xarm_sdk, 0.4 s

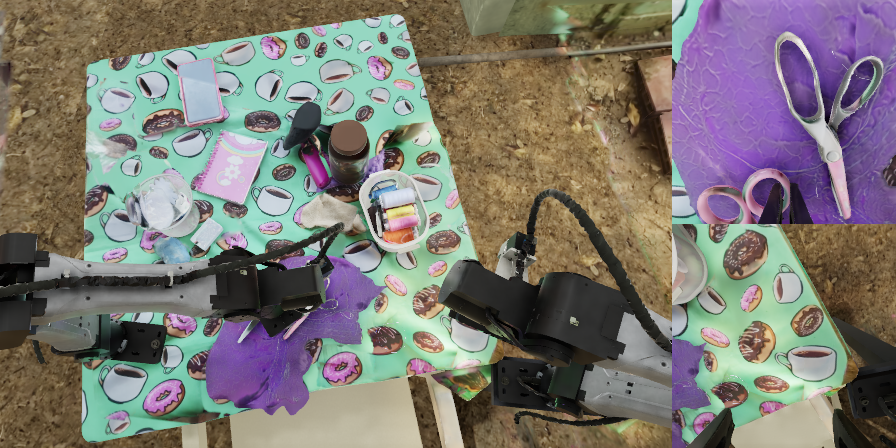R 100 -228 139, 23 3 -97, -28 -95 -10, 67. L 91 87 28, 9 -13 -99, -77 -64 1, 7. Camera -17 -24 810, 33 4 -94, 10 -99 -1
right.set_servo_cartesian([100.3, -227.7, 139.3, -174.4, -11.9, -17.7])
right.set_gripper_position(610)
left.set_servo_cartesian([90.9, 86.5, 27.6, 179.3, -9.0, -50.4])
left.set_gripper_position(68)

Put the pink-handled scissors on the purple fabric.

right.set_servo_cartesian([100.0, -227.6, 139.2, -174.4, -11.8, -17.6])
right.set_gripper_position(613)
left.set_servo_cartesian([91.7, 88.4, 23.7, 180.2, -9.0, -50.5])
left.set_gripper_position(8)
